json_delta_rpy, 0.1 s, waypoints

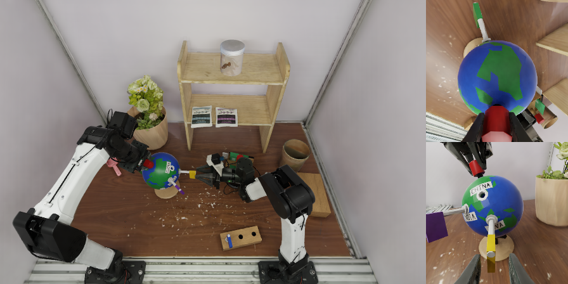R 328 17 141, 11 99 -4, 99 -11 -8, 30. L 312 201 235, 28 -27 -92, 82 -43 37, 28. Camera -125 -42 883, 64 0 -77, 0 -100 0

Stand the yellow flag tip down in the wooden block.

{"right": {"position": {"x": 0.0, "y": 20.0, "z": 0.0}, "rotation": {"roll": -0.3, "pitch": 0.7, "yaw": 1.0}}, "left": {"position": {"x": 0.4, "y": 0.3, "z": 0.1}, "rotation": {"roll": 0.6, "pitch": -0.2, "yaw": 0.3}, "grip": 0.15}}
